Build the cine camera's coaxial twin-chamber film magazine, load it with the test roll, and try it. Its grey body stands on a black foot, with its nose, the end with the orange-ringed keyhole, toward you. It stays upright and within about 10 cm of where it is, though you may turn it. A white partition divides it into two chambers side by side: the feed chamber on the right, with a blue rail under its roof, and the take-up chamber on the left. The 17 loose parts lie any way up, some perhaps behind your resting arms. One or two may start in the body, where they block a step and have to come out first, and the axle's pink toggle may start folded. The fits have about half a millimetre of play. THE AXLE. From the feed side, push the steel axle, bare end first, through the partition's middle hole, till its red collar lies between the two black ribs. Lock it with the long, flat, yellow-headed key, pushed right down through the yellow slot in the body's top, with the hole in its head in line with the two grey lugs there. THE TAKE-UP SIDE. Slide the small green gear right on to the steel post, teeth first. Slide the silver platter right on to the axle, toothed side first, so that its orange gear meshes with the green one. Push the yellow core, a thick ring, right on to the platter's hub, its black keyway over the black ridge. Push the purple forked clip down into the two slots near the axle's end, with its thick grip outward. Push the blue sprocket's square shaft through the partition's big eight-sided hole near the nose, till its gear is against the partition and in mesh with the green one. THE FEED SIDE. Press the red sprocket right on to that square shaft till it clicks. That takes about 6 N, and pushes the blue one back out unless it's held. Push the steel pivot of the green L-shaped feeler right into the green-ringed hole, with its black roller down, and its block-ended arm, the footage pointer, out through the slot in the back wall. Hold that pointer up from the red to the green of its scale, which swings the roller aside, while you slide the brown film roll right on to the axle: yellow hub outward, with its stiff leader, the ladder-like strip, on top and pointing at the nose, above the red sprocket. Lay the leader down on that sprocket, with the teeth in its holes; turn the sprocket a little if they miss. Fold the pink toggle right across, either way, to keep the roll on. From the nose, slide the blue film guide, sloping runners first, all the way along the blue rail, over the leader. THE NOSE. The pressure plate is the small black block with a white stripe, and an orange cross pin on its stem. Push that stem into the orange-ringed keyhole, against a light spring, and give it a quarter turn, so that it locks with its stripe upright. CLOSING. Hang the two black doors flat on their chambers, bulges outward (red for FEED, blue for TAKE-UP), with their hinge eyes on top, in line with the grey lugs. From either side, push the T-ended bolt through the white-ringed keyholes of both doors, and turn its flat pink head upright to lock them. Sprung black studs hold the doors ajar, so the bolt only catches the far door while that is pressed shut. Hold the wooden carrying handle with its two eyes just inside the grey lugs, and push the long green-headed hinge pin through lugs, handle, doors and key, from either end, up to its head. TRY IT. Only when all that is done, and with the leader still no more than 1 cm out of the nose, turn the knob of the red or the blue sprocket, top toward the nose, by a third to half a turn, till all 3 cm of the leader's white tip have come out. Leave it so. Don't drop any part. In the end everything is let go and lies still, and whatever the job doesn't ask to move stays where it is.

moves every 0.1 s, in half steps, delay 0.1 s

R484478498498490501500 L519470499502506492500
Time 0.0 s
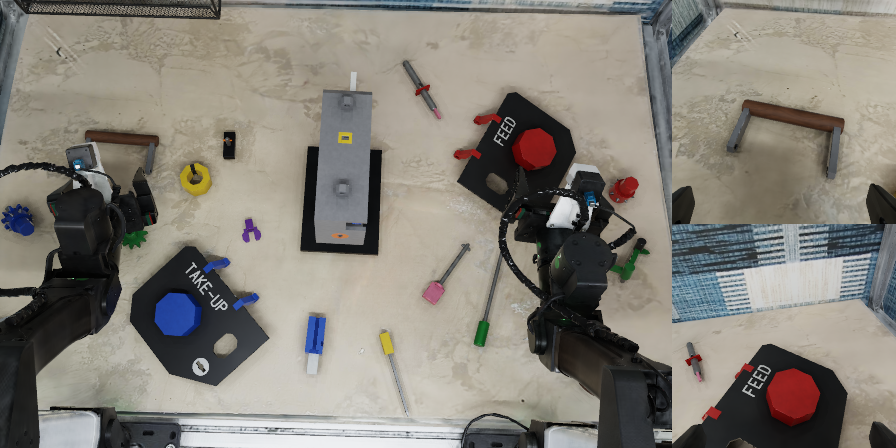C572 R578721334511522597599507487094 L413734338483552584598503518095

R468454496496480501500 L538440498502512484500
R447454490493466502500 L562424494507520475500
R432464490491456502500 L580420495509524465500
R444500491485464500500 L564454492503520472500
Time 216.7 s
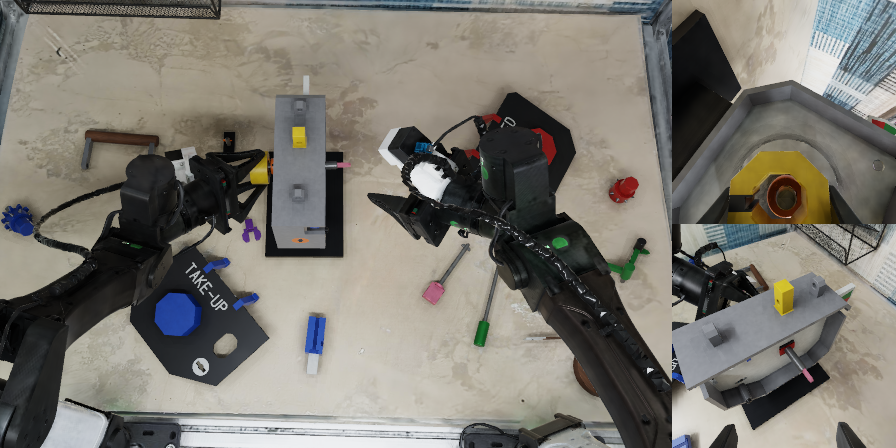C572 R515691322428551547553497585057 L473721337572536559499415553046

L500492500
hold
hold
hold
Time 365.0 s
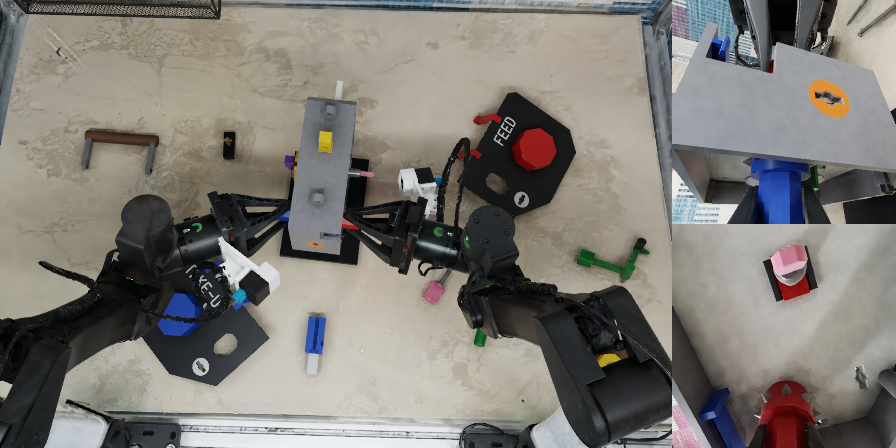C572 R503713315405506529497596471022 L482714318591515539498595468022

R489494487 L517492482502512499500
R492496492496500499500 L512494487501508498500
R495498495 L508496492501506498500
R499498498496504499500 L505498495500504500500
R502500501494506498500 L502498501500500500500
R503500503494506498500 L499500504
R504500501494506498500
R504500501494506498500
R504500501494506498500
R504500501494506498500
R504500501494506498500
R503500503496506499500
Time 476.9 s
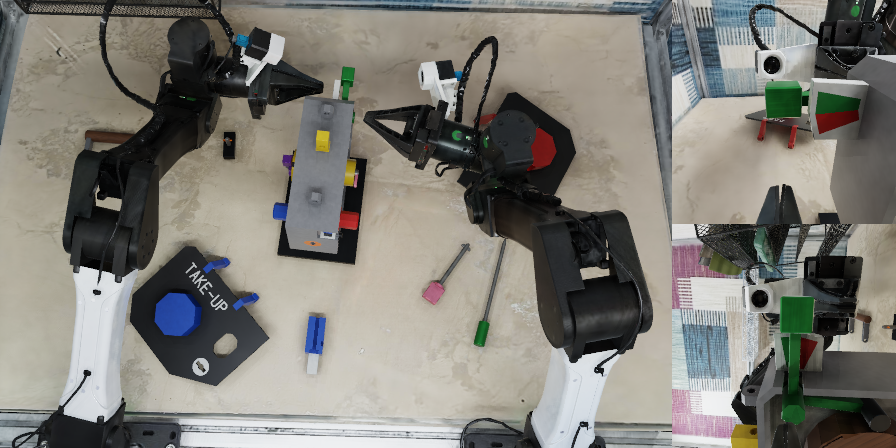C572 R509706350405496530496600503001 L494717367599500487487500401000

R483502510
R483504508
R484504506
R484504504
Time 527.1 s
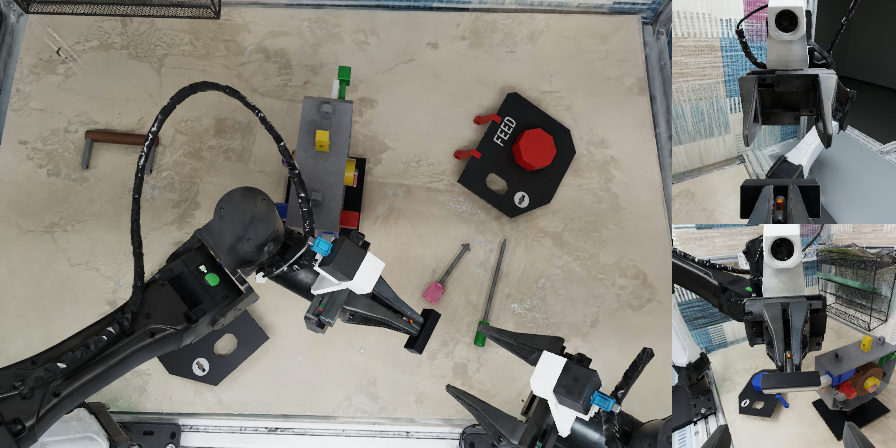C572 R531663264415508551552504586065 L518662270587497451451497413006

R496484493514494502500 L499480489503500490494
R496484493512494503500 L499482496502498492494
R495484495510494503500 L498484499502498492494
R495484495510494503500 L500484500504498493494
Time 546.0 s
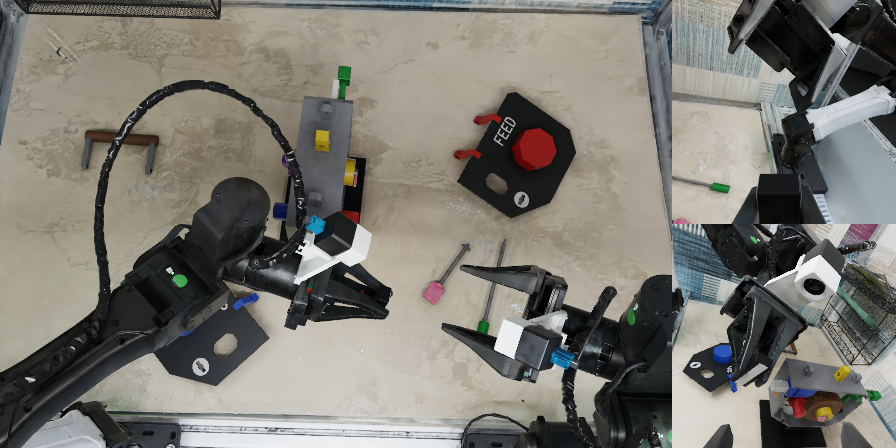C572 R530669279407515534526464590063 L512678277594516471475476406019

R480496443446482508500 L477504463559502483490
R480494445445482510500 L476506465559502483490
R477496446444484508500 L476510465556502484490
R479496449442486507500 L476512465556502484490
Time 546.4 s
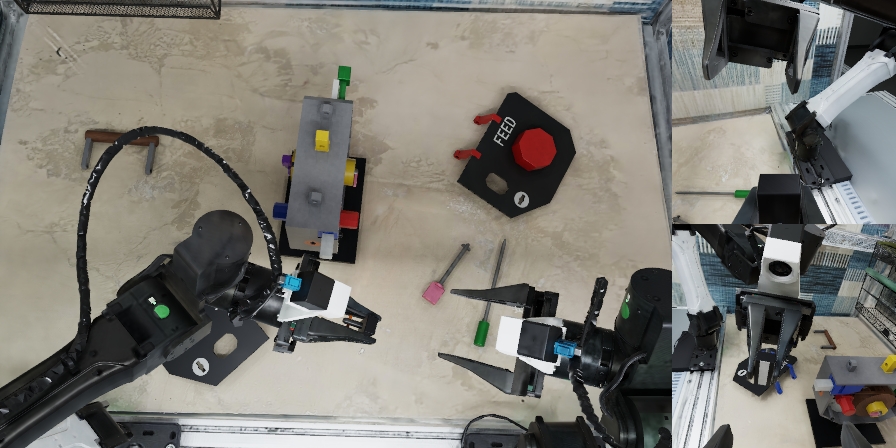C572 R528669272405520523521489597063 L508679270595516473472505404019

R478498451441486505500 L476514467556502484490
R479500455441488503500 L475514469556502484490
R478504457442488499500 L475516470556502484490
R477508461443490497500 L477518471556502484490
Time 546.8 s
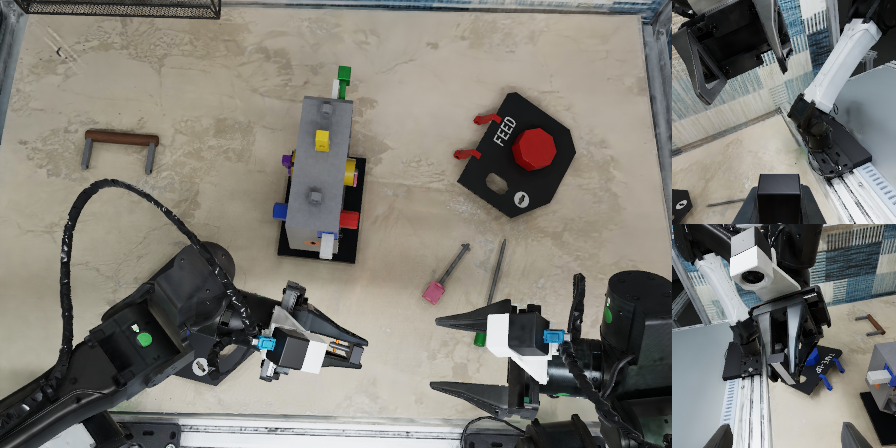C572 R524671264403522510514518597063 L505681264595515474471533410019

R477514463444492493500 L477520471556502484490
R478518467445494489500 L476520473556502484490
R467538477448496486500 L476522473556500484490
R458552487454498486500 L477522477554500485490
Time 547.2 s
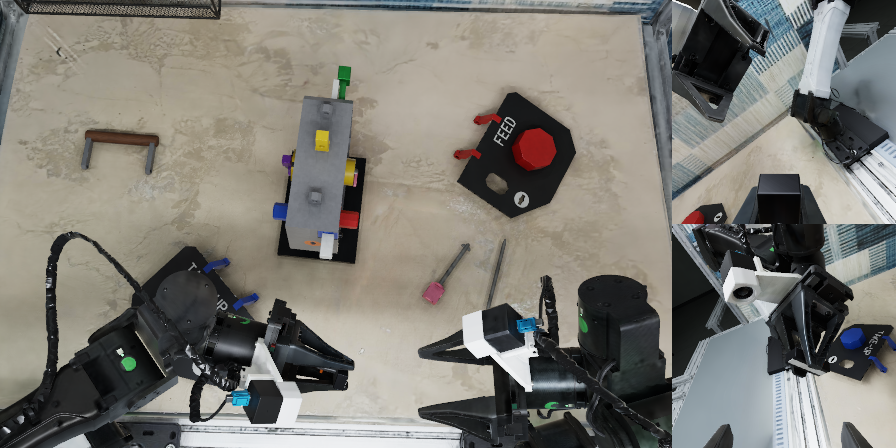C572 R520673257404526496508544590063 L501684259596514476472558424019

R465544499468502489500 L484518483540500490490
R463524513485508494500 L488514493531498494490
R461508521500510500500 L491514495522498496490
R459506516505506503500 L489516493518498496490
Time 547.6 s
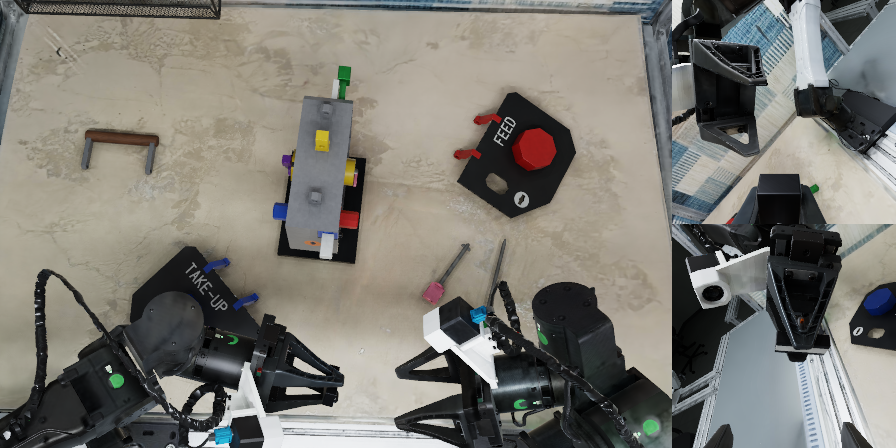C572 R515682255406531489510558581063 L499685257596513477475573437019

R462502519507508506500 L491516494515498498490
R468496520509508506500 L491512495511498497490
R471492517511506507500 L493510496509498498490
R473490516511506507500 L493512496506498500490
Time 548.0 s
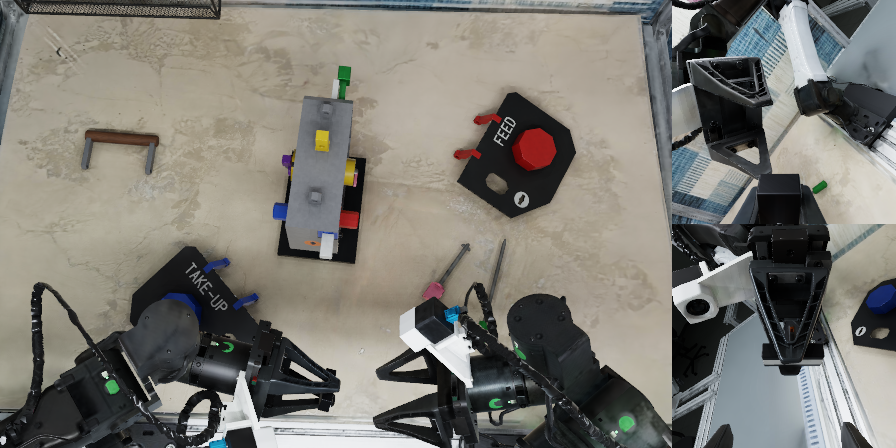C572 R510684255405531490511559580063 L498686256597513478476578442019

R476492514511504507500 L493512496506498500490
R476496512509504505500 L493512496506498500490
R476496512509504505500 L495514497
R480496511507502504500 L494512498
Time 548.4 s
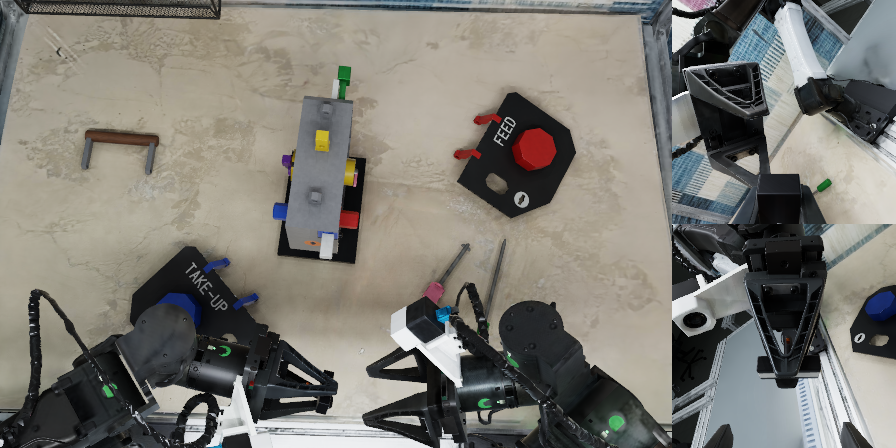C572 R508685256405530491511559580063 L497687255597513479477581446019

R487494511507502504500 L496510499
R491492510507502504500 L496510499
R492492508507500504500 L496508501
R492492506507500504500 L496508499
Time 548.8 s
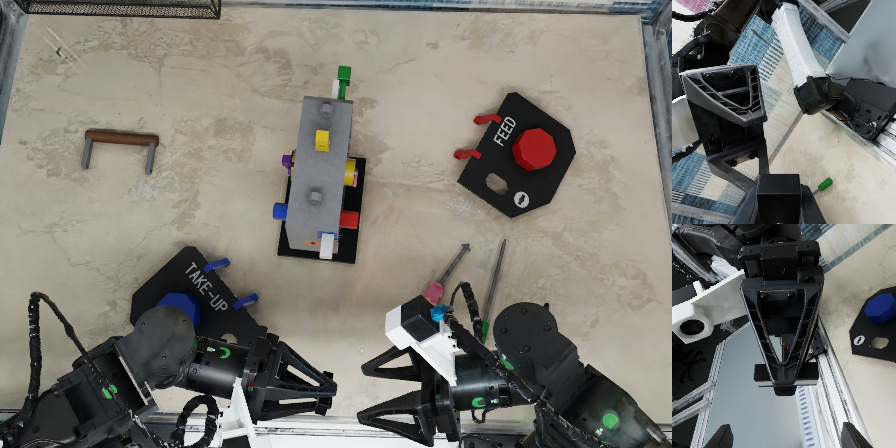C572 R507685256405530492512559580063 L497687255597513479478581446019

R492492506507500504500 L498504499
R495494505508500502500 L500504500
R495496503
hold
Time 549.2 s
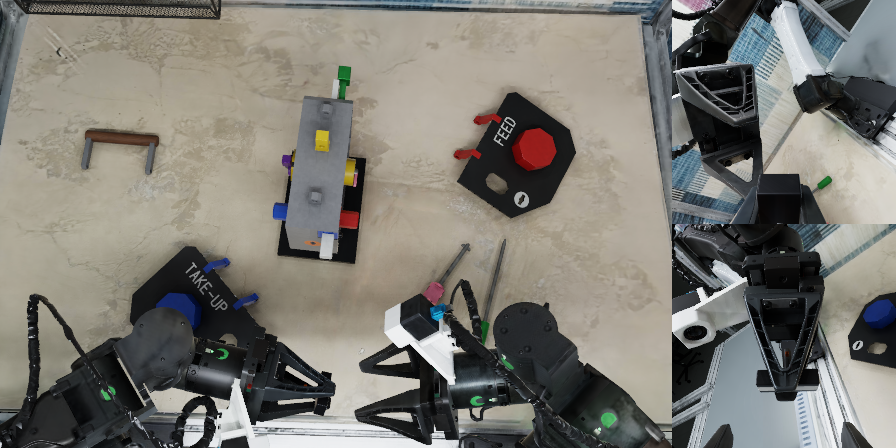C572 R506684257405529493512557581063 L497687255597513480478582446019

hold
hold
hold
hold
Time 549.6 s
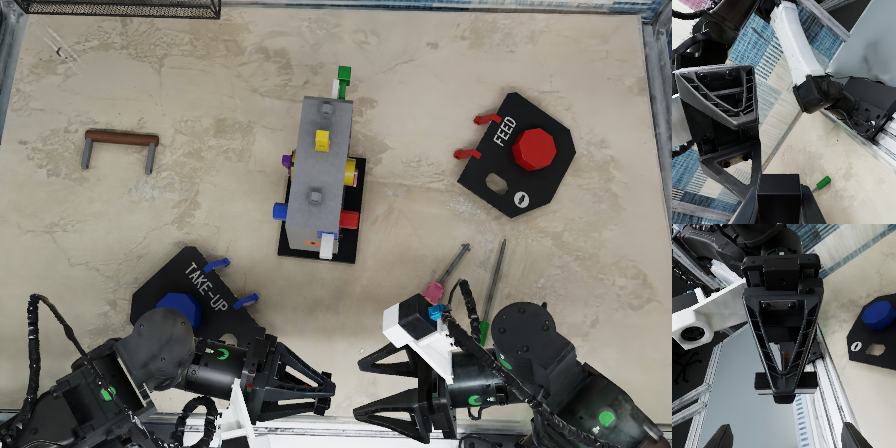C572 R506684257405529493512556582063 L497688255597513480478581446019

R484504498
R470508496498498499500
R464512496
R465516505495504497500
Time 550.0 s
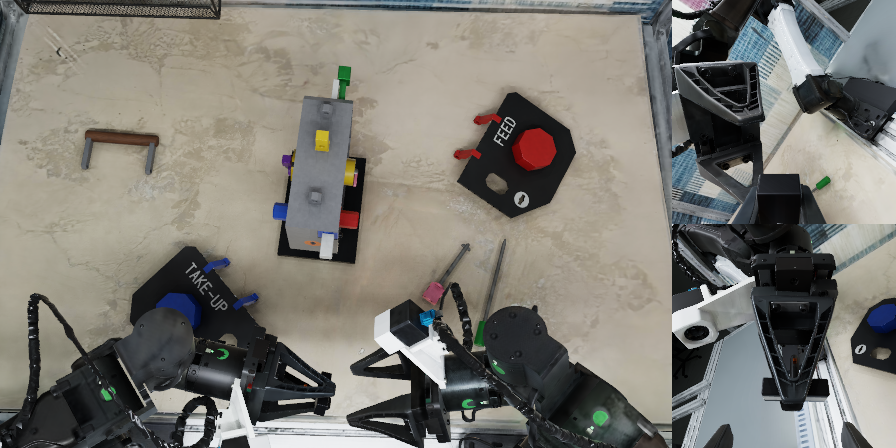C572 R502685256405529490508555583063 L497688255597513480478581446019

R473514507496506499500
R477508508498506499500
R481506507498506501500
R486504507496506501500
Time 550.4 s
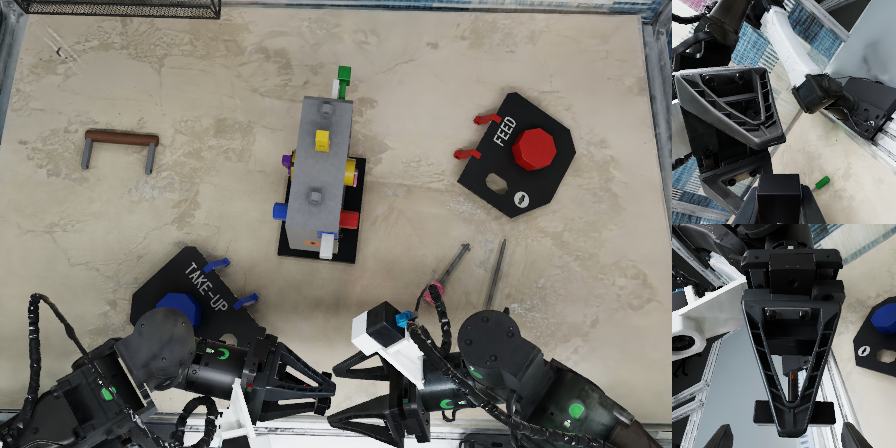C572 R498686256405530491510555583063 L497688255597513480478581446019

R486506505496504501500
R485508502496504501500
R485508502
R489508503496504499500
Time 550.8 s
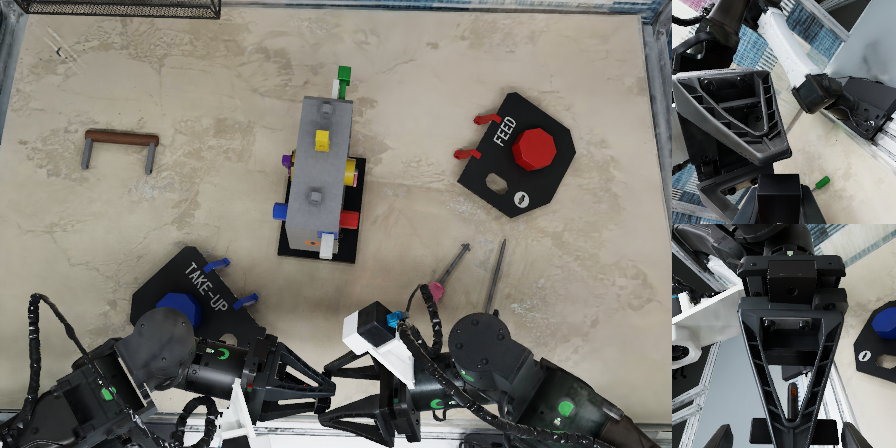C572 R496687256405530491509555583063 L497688255597513480478581446019

R495504505496504499500
R499504504496504499500
hold
R502500501496502501460
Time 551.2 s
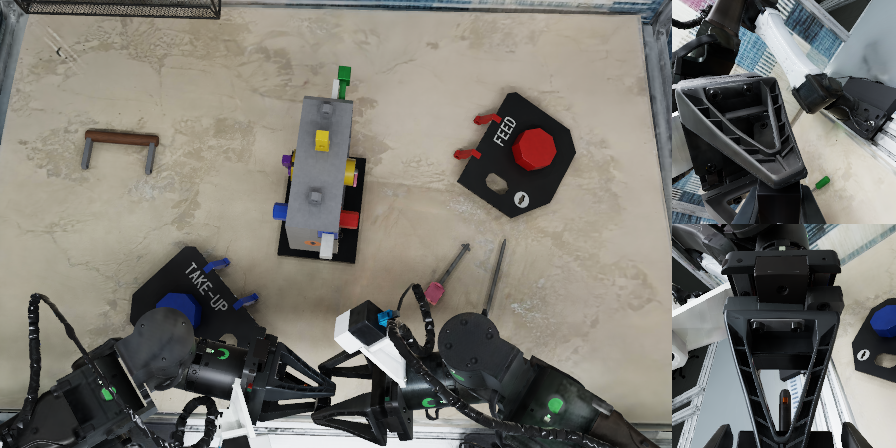C572 R495688257405531492511555583063 L497688255597513480478581446019

R502500501496502501460
R502500501496502501460
R502500501496502501460
R502500501496502499460
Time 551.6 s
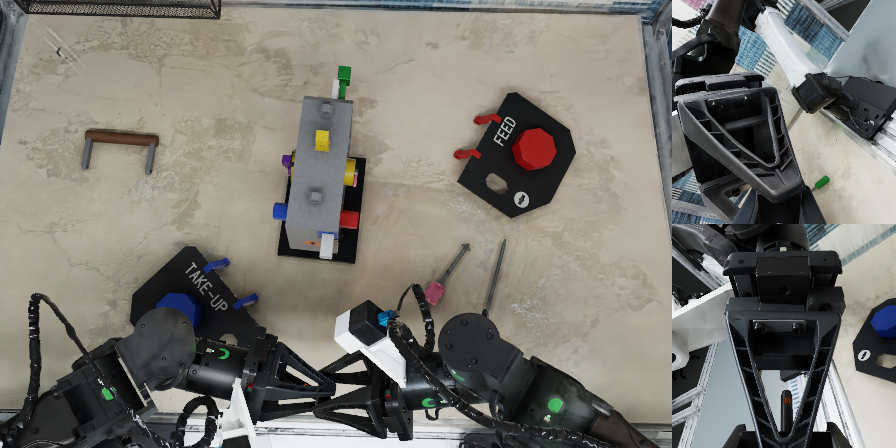C572 R495688256405531492511556582045 L497688255597513480477580445019

hold
hold
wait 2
L498498499502502499515
L498498499502502499515
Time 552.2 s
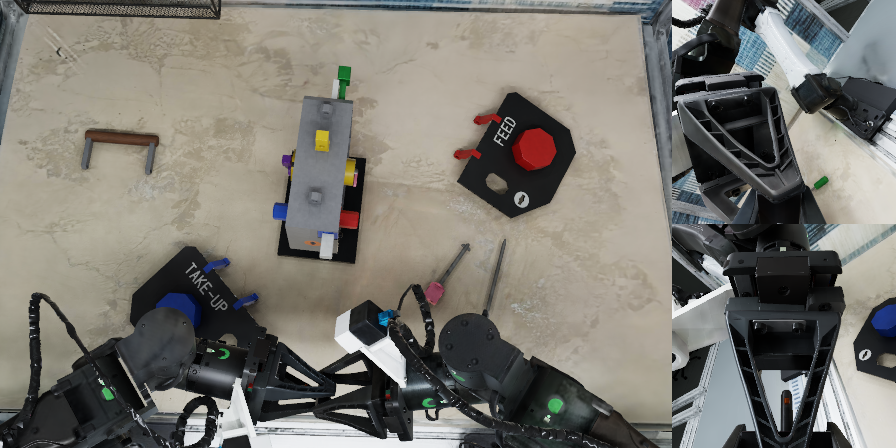C572 R495688256405531492511556582045 L497688255597513480477580445019

L498498499502502499514
hold
hold
R498496499506498502490
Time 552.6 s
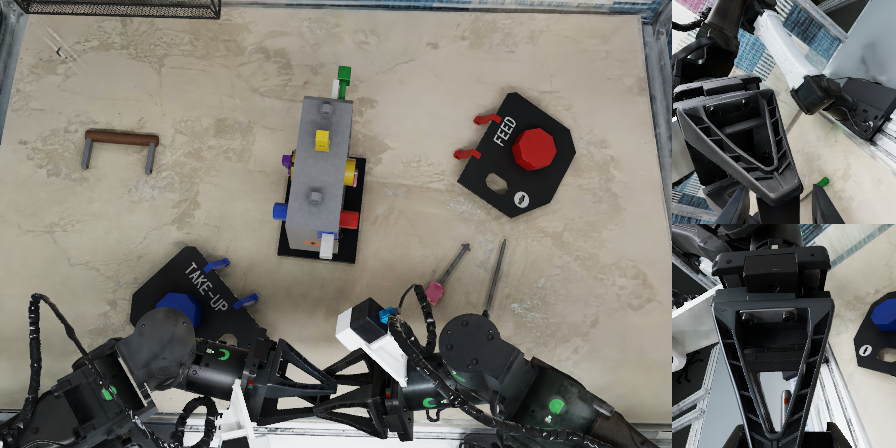C572 R495689256405531492513559580045 L497688255597513478477581446033

R498496499506498502490 L486498507
R498496501506498502490 L472496511
R498496501 L475498510
R498496501 L473502501
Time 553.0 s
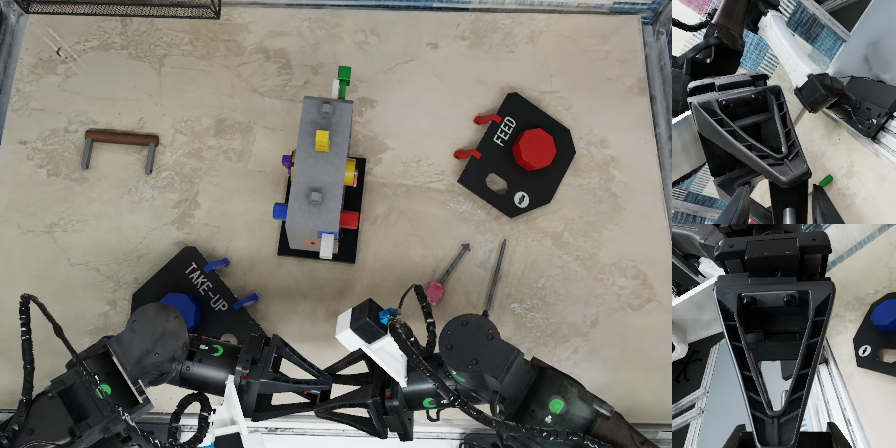C572 R495689257405531492512557581045 L494686257597512480479582447033

L475506500
L472508503497500505500
L481510501497500505500
L484510498495502505500
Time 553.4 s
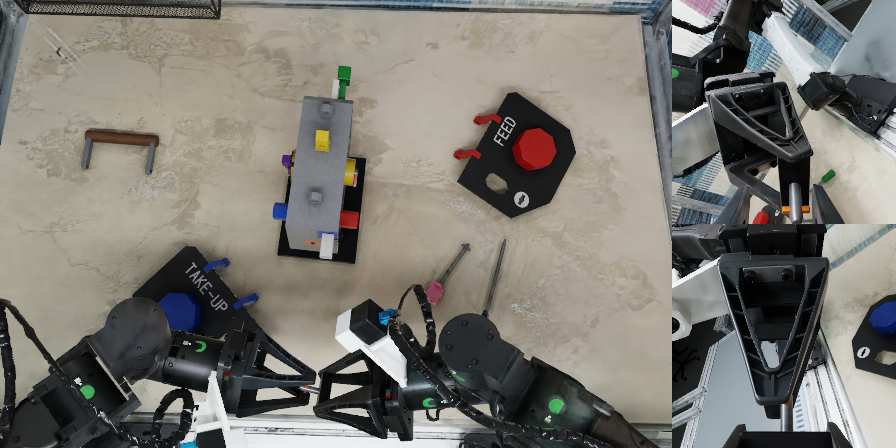C572 R495689257405532492512557581045 L491685257597511480480583448033

L485510500495502505500
R501496498 L481510503495500505500
L481508501497500505500
L482508499
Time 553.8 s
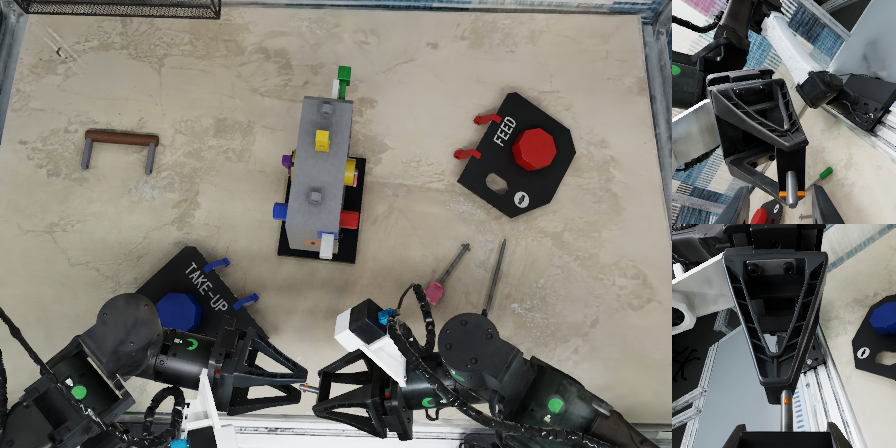C572 R495689257405531492512557581045 L488685258597511480480582447033

L488508499495502505500
L492506498
L496506499
L498506499
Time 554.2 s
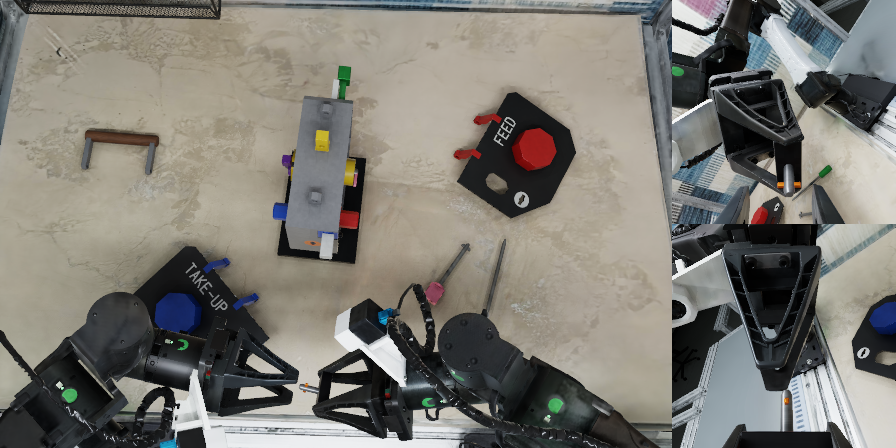C572 R495689257405531492512557581045 L487685257597511479479582447033

L500504500
L499504502
hold
hold
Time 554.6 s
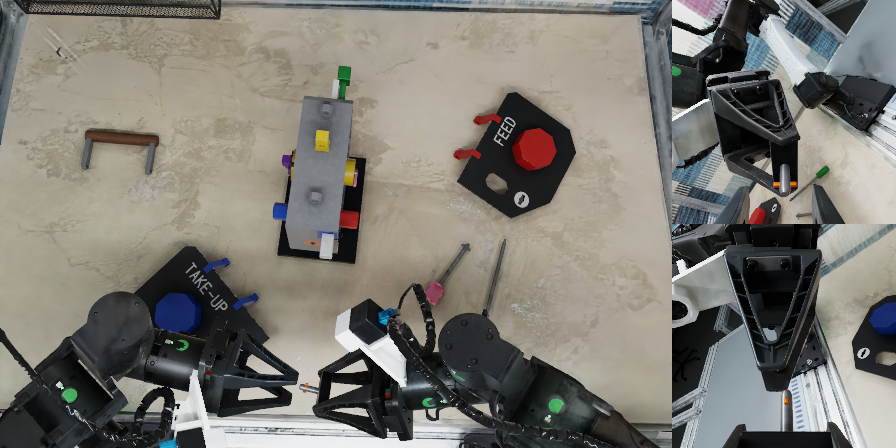C572 R495688257405531492512557582045 L486686257597512479478582447033

hold
hold
hold
hold
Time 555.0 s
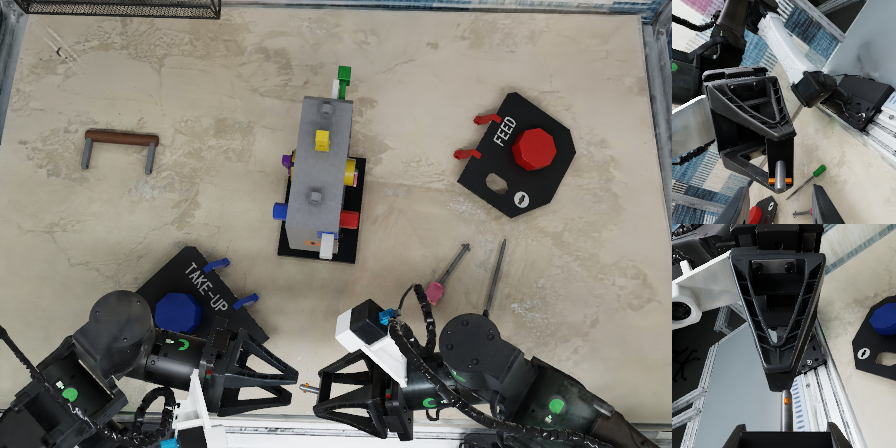C572 R495688257405531492512557582045 L486686257597513479478581446033

L500496500
R493510511493508494490 L478504519498494508500
R489518520489514487490 L455512538496486515500
R484526529486520482490 L440518546494484521500
R482532537483528477490 L431516533486484521500
R483542541483532473490 L424516521474484520500
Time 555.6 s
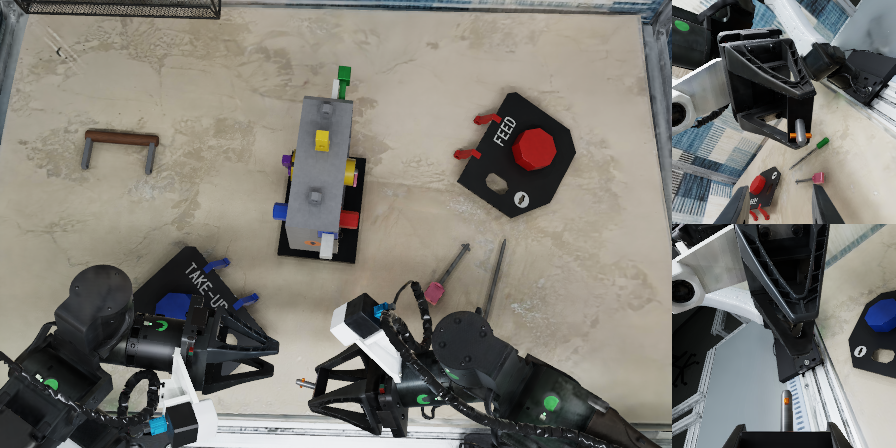C572 R493690259407536496520560578045 L479686267598520492479579442033

R491538535484530475490 L439514504474488514500
R492540539484534473490 L448508501468486510500
R492546544484538469490 L454504500465484507500
R491554547485542465490 L452498518463474507500
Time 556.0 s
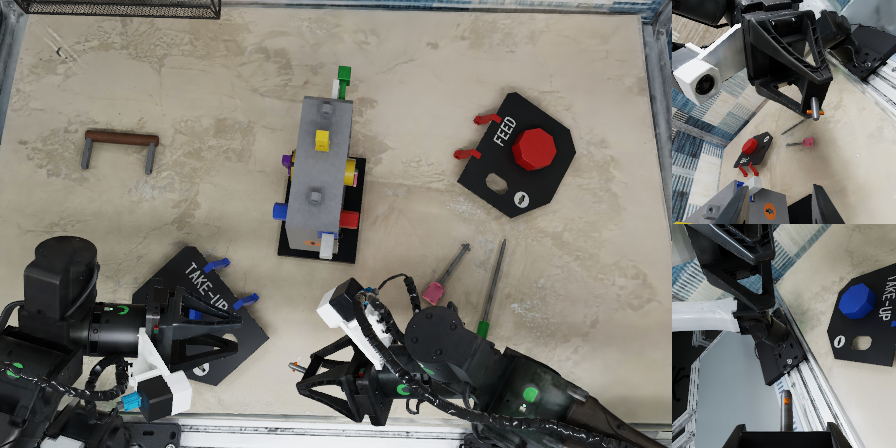C572 R491695263411546504536563569045 L469686273596527503483570430033

R494560552486544461490 L453498527463470507500
R501562552488548461490 L459504528461470506500
R505560551489550462490 L462506533461468506500
R509560550492550461490 L459510539461466508500
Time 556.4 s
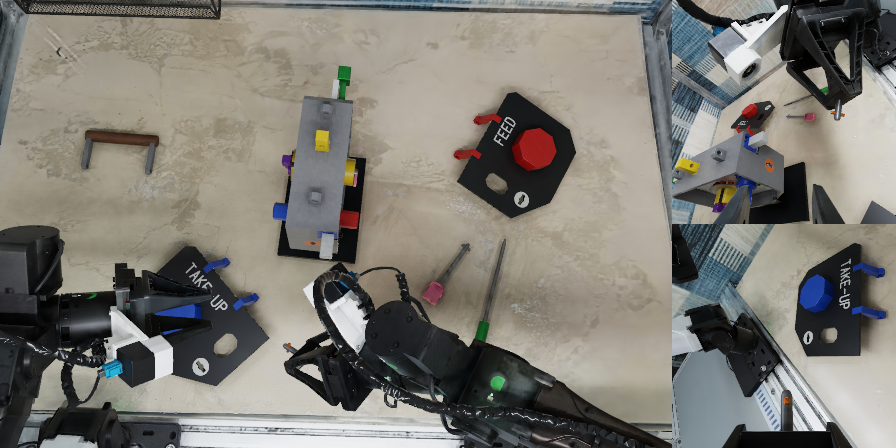C572 R489702269422561516558560556045 L461685280594531517496557418033

R511558551496550460490 L456514542459462508500
R516558550500552461490 L453518545458460509500
R520556549503552459490 L453522545458460509500
R526554548506552460490 L450522547458458509500
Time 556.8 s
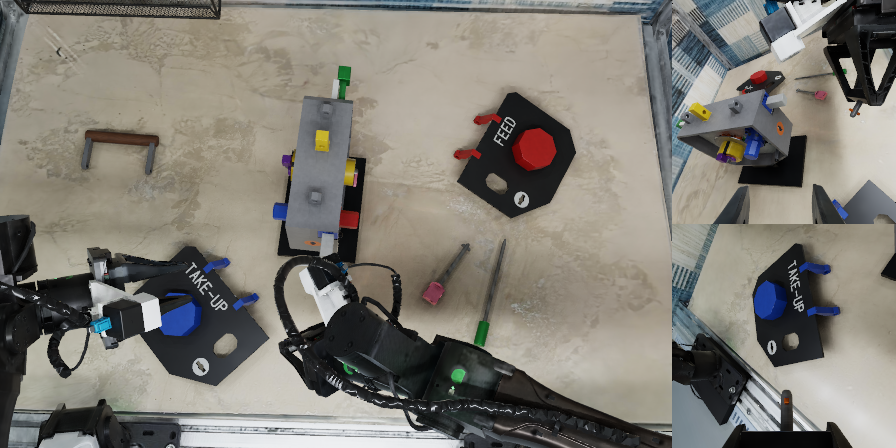C572 R488709274438573529577550540045 L454686288588538529511542410033

R528550549511552459490 L448522548461458508500
R531544548517552461490 L444524547461456508500
R533540546519552460490 L442524547461456506500
R535534549525550461490 L441524544461454506500
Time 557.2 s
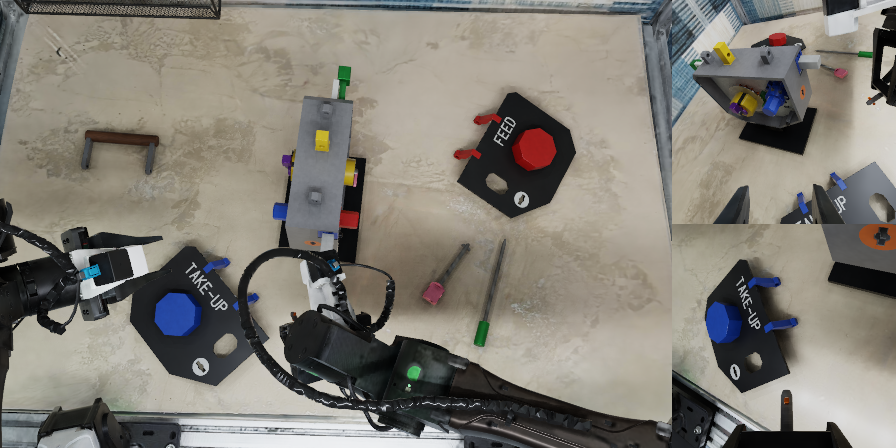C572 R488715279458580542590535524045 L446689297579548539530525408033

R537528547529550462490 L439522542464454505500
R538522545535548462490 L437524541465454505500
R536516543539546463490 L435524541465454505500
R534508542545542464490 L436524539466454503500
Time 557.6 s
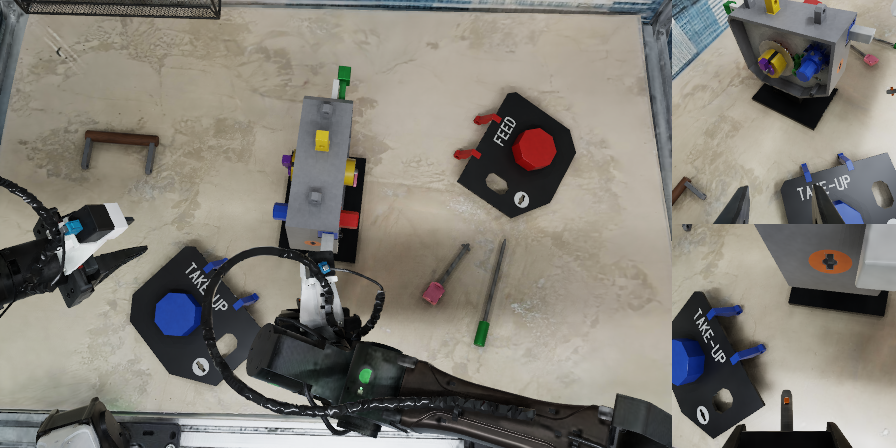C572 R488718284478579558597521509045 L436692304568557547550510414033

R534502542549540465490 L436524537468452504500
R530494543552536466490 L443526534468452504500
R525486544556532467490 L449526534468452504500
R529484553551526470490 L462524533472456503500
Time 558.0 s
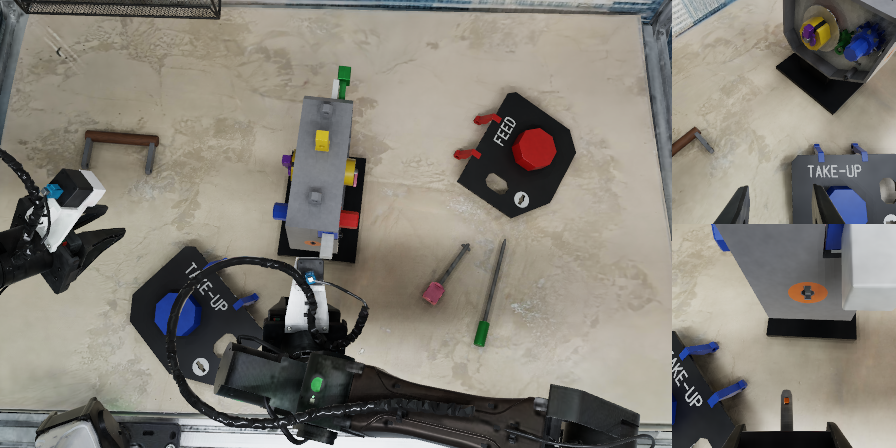C572 R487720289496568573599510496045 L428696309557565550568497427033

R532482560542520474490 L471522530476462504500
R533482561535516478490 L481518526482468504500
R528482557530512481490 L486514523487472503500
R524486544524508481490 L489508518493480504500
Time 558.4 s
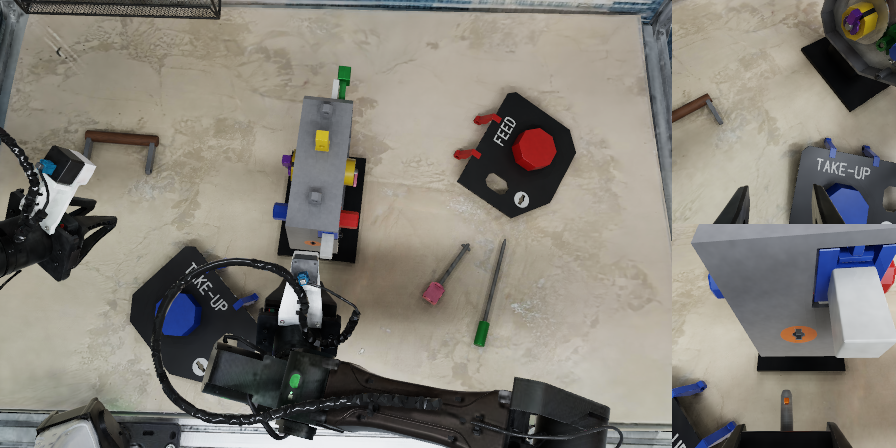C572 R489718295504558582599507490045 L425699312548571551579490440033

R520494526518506480490 L497510518493482502500
R521500516513504481490 L504510518493482502500
R522502512511504480490 L507512519493482502500
R520500511511504480490 L506516518493480502500
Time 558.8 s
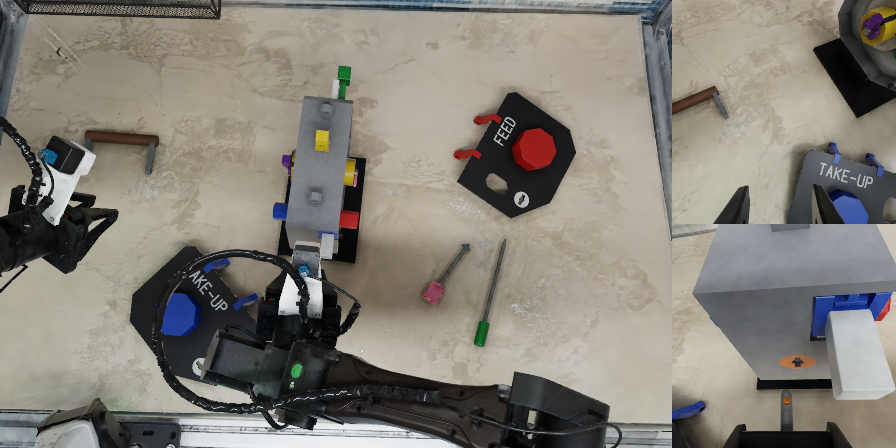C572 R489717297504555583599507490045 L426699314544573552584489446033

R522502512511504480490 L506518516493480502500
R520502510509504484490 L506520516491480502500
R517498507507504488490 L503518511493484502500
R513498506505502491490 L497516510495488503500
